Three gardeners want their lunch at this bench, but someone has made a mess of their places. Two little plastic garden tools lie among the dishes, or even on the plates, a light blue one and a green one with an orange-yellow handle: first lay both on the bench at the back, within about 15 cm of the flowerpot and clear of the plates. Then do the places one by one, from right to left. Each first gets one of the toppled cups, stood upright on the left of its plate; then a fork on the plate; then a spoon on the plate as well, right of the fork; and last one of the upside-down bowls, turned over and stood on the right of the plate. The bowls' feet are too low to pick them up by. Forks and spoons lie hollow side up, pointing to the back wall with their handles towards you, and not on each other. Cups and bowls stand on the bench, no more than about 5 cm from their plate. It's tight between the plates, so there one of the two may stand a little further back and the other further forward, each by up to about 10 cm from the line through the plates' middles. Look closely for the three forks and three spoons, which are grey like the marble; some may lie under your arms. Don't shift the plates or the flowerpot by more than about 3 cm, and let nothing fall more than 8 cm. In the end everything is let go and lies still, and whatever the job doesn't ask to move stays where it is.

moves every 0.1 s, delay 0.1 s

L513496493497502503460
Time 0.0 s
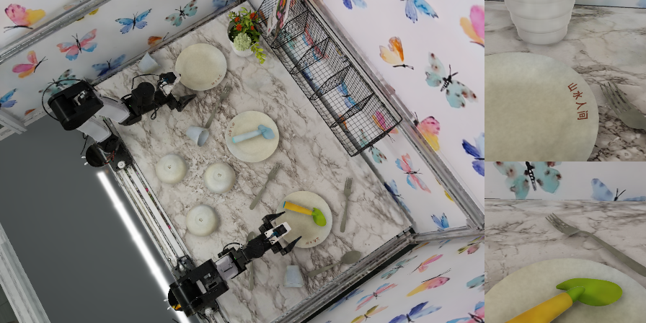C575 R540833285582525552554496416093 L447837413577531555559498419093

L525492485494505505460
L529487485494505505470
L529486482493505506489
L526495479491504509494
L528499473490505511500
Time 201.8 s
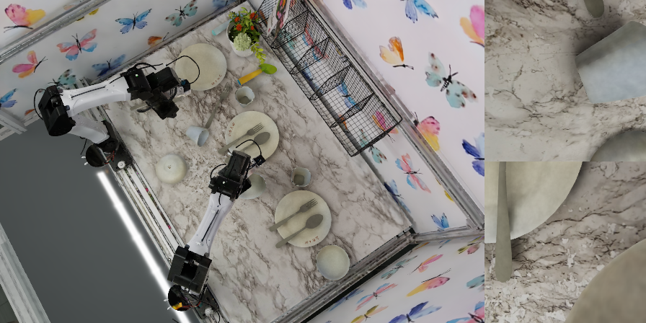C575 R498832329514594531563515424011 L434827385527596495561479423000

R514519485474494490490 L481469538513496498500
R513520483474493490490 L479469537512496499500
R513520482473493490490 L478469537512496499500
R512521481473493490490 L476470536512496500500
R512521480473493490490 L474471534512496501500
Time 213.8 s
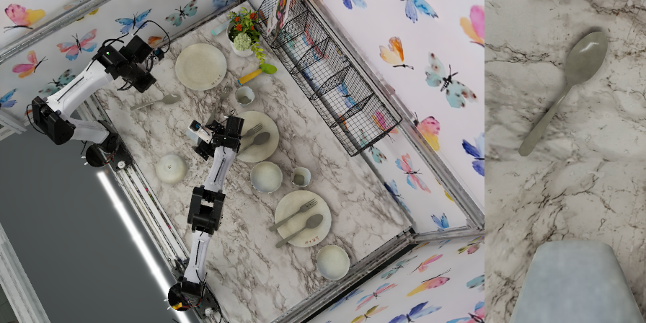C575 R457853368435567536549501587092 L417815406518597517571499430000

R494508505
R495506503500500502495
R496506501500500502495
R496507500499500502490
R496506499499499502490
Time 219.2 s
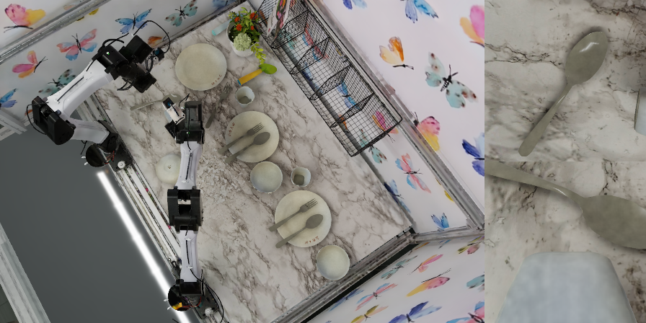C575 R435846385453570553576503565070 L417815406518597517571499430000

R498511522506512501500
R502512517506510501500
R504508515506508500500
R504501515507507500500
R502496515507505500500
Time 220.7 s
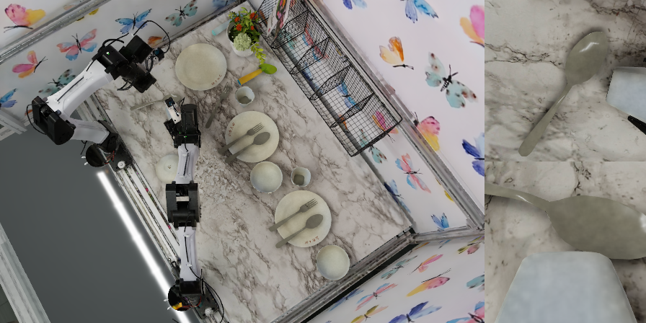C575 R434855390457567560582502557070 L417815406518597517571499430000

R501499505502503499500
R501499504
R501499503
R501499502
hold
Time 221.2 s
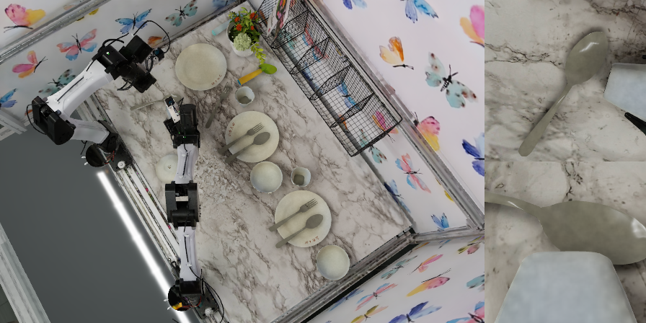C575 R434855391459567562584501555070 L417815406518597517571499430000

hold
hold
R500499500500500500520
R500499500500499500520
R500500499500499500513
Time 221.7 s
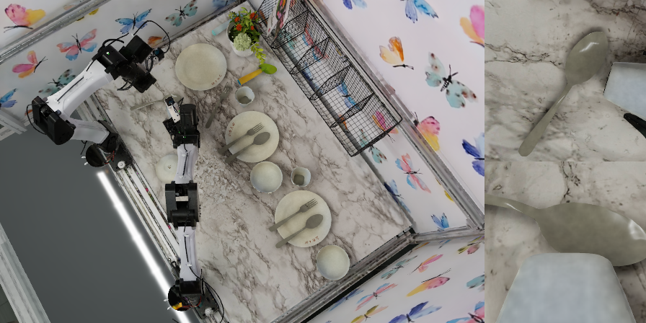C575 R434855392459566563584500555088 L417815406518597517571499430000

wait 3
R504487493
R507474487
R508465484
R513449482500502500500
R519436482502505500500
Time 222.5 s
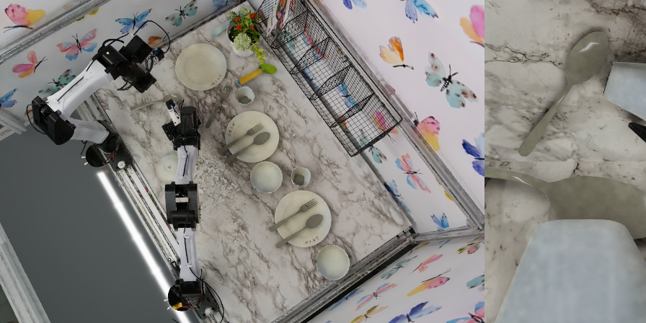C575 R435855387459569560584502554089 L417815406518597517571499430000

R522436478501508500500
R518451482500507500500
R520461479497510500500 L502502498500505502540
R522468474495512501500 L504503496500510504540
R527468466493515501500 L506505495501513506540
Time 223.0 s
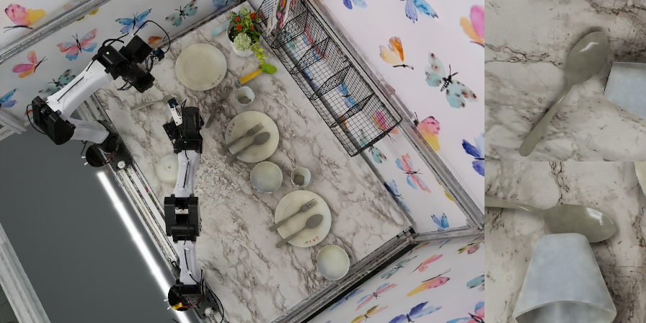C575 R441839380464569562588503548089 L417816405517597516569500428038

R523467474496513500500 L505504496501512506540
R524463475497513500500 L505503497501512506540
R525465471496514500500 L504502498502513507526
R527469463493516500500 L506502497502515507511
R524473470495514500500 L506499498502512505500
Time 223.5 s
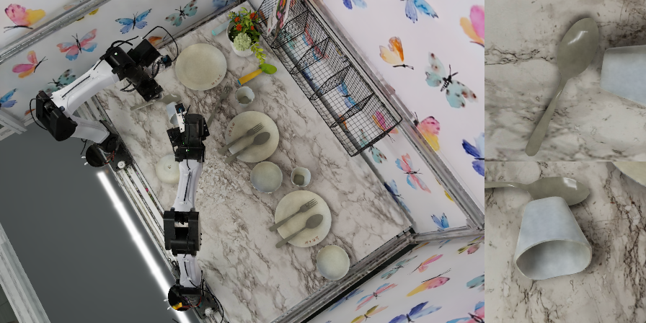C575 R449831370472573562594506534089 L420819403511598513556505417091

R524473469496515500500 L506498499503512505500
R525476465495516500500 L507498499503514505500
R528477458493518501500 L508499497503516506500
R524477468495515500500 L506499499502512505500
R524477467496515500500 L506499499502512505500
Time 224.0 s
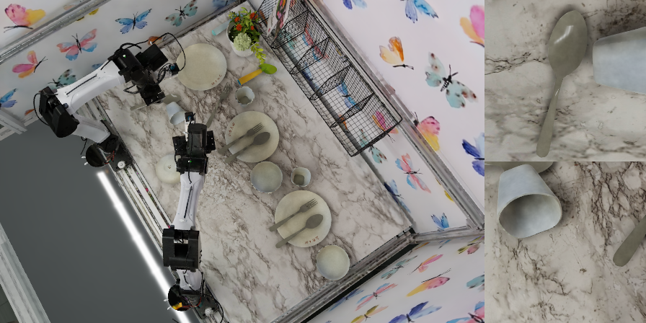C575 R457824359482577561598509517089 L422821401506599513541509409092

R525481463495516500500 L506499499502513506500
R528483456493518501500 L508499497502516506500
R524483465495515500500 L506498498502513505500
R524482465496515500500 L505498498502513505500
R524485461495515500500 L506499498502513505500
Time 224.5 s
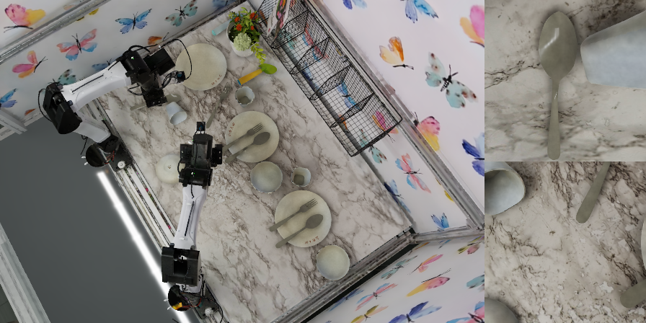C575 R464819348491580559599510501089 L424822400502599513526513404092

R527487454493518500500 L508500497502515506500
R523487463495515500500 L506499498502512505500
R522486462495515500500 L506499498502513505500
R523489459494515500500 L506499497502514506500
R526490452493517500500 L507500496502516507500
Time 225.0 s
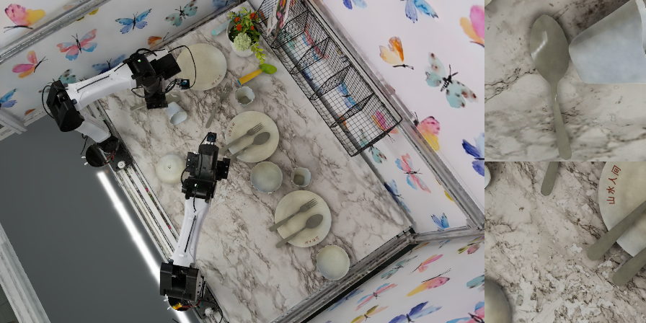C575 R473815335500584554598511482089 L427824398497599515506515401092

R521490460495514500500 L506499497502512505500
R520490460495514500500 L505499498502512505500
R520491457495514500500 L505498498502513506500
R523492451494516500500 L506500496501515507500
R519492458495514499500 L505499497501512506500
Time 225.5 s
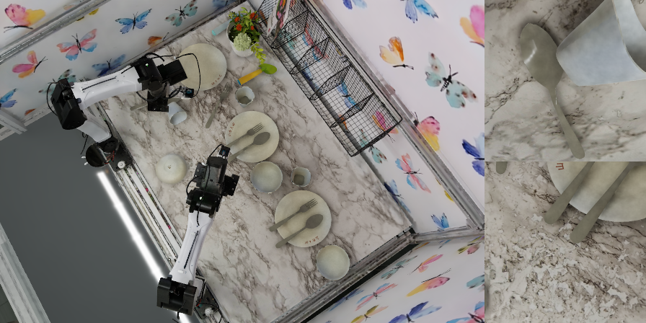C575 R481813323507586550594511467089 L429825396493598517491516402092

R517491458495514499500 L504499497501513506500
R517494456494514500500 L505499497501514506500
R521495449493516501500 L506500495501516507500
R517495457494513500500 L505500496501512506500
R514495456494513500500 L505500497501512506500
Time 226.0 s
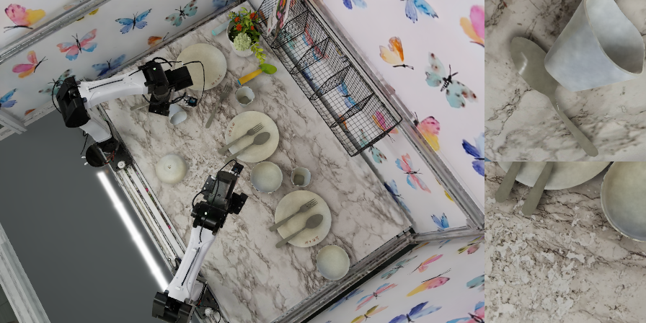C575 R489810310515589544586510451089 L431826394489598519473515405092

R513497454493513500500 L505499497502513507500
R515498448493515501500 L506500495502516508500
R513497456494513500500 L504499496501513506500
R511498455494513501500 L503499496501513506500
R511500453493513501500 L504499497501513507500
